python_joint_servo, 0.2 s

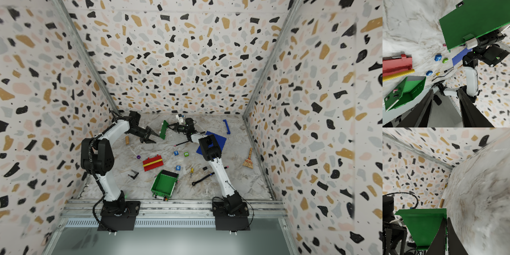R joints 25 157 114 38 -51 62, 546 95 73, 25 97 -7, 38 -16 -91, 3. L joints -6 108 87 -60 48 -49, 368 147 152, 4 -75 -66, 63 -49 60, 45. Camera -133 -52 872, 64 -3 -76, 0 -100 4
right.servo_j([0.442, 2.748, 1.990, 0.659, -0.883, 1.082])
right.gripper.move(0.003)
left.servo_j([-0.097, 1.891, 1.521, -1.053, 0.842, -0.856])
left.gripper.move(0.045)

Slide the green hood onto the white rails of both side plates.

right.servo_j([0.441, 2.756, 1.991, 0.712, -0.891, 1.072])
right.gripper.move(0.000)
left.servo_j([-0.091, 1.894, 1.558, -1.017, 0.873, -0.854])
left.gripper.move(0.046)
